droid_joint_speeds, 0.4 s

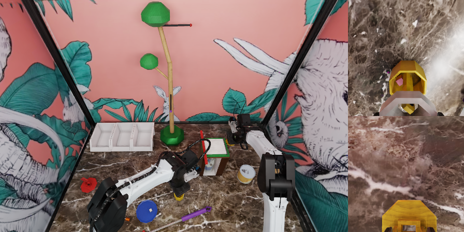R joints -2 131 108 -37 -4 -8, 564 -307 67, 49 6 -87, 13 -99 0, 29. L joints -47 115 94 -64 1 11, 270 3 91, 5 -8 -100, -86 -52 0, 45. Camera -48 15 882, 70 1 -71, 0 -100 -1

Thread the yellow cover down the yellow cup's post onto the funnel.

[0.00, 0.00, 0.00, 0.00, 0.00, 0.00, 1.00, -0.01, 0.00, 0.01, -0.01, 0.00, -0.01, 1.00]
